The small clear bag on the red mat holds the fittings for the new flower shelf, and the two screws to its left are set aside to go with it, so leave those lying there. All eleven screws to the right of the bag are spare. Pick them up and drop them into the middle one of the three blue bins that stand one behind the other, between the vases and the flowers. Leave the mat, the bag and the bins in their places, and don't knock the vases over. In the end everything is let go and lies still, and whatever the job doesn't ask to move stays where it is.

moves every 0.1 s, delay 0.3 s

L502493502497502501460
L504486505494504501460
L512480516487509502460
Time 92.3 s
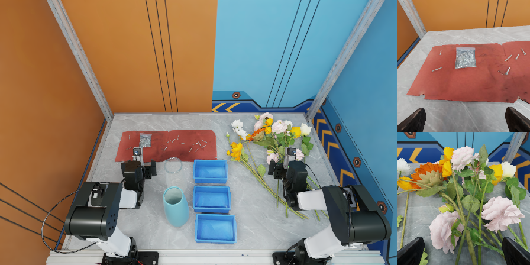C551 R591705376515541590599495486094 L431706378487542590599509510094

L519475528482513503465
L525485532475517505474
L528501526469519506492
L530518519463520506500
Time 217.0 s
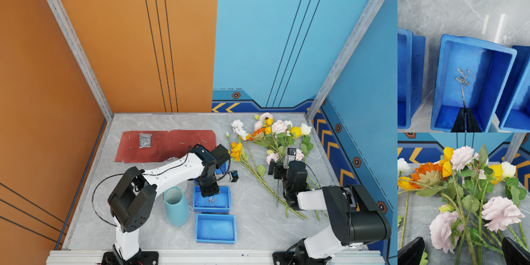C551 R591705376515541590599495486094 L509705337516599497517495402003

L505514505503499500500
L503507503
L501505502
L500505501
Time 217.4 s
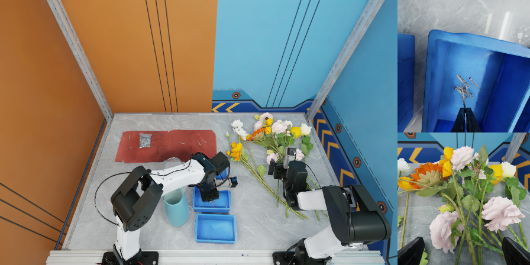C551 R591705376515541590599495486094 L509713337516599500517498401003

L499505500
L499506500
L499506500
L499506500
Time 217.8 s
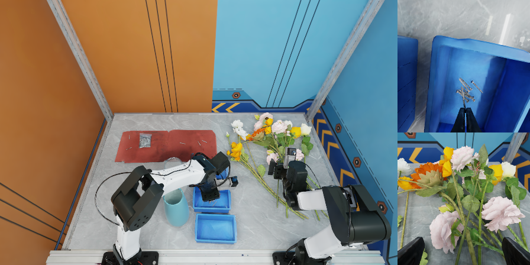C551 R591705376515541590599495486094 L510713338517598501517498402003

L498506499
L498506499
L498505499
L499504500
L499504500
L499504499
L499504499
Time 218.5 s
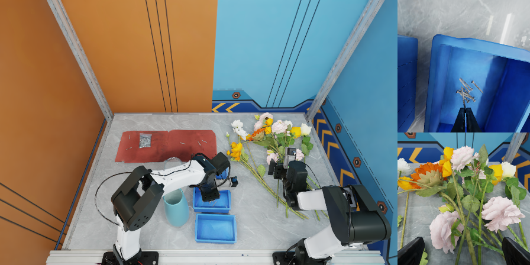C551 R591705376515541590599495486094 L510713338517599502518499402003

L499504499
L499504499
L499504499
L499504499
L499504499
L499504499
L499503500
L499502500
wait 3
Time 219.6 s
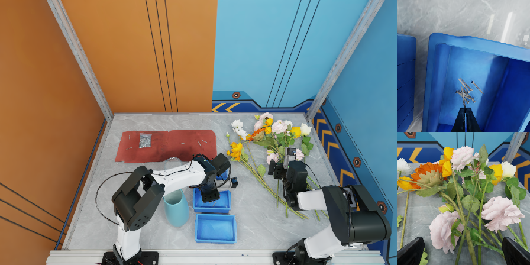C551 R591705376515541590599495486094 L510714338516599502518499402003

L500500500500500500517
L500500500500500500517
L500500500500500500510
hold
hold
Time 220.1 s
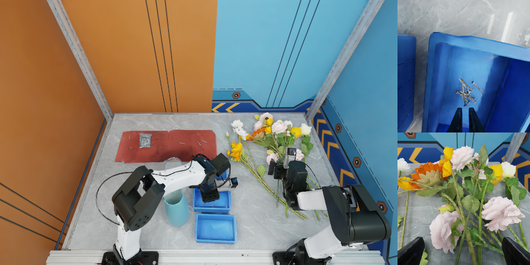C551 R591705376515541590599495486094 L510714338515599502518500402014

hold
L500486501
L499471502501501499500
L502449515501501497500
L506430529503501494500
L507431551504502492500
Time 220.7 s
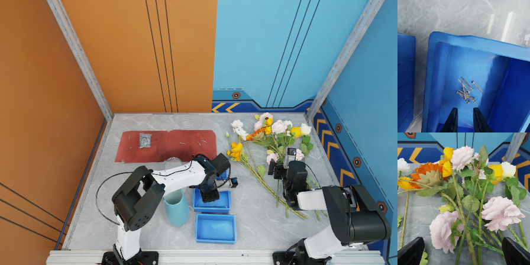C551 R591705376515541590599495486094 L509714338515599502518499402019

L500447563502502493500
L489477569500503495500
L483498568498504496500
L476507565499506494500
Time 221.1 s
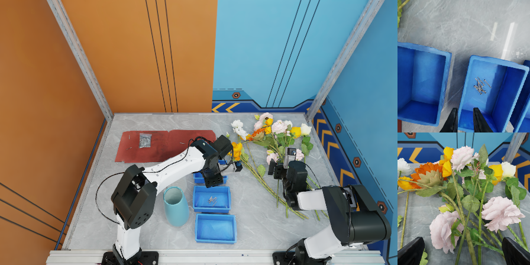C551 R591705376515541590599495486094 L514695350523597509519505402019

L474506567501507491500
L469506565503508489500
L465506564505508487500
L459510559506508486500
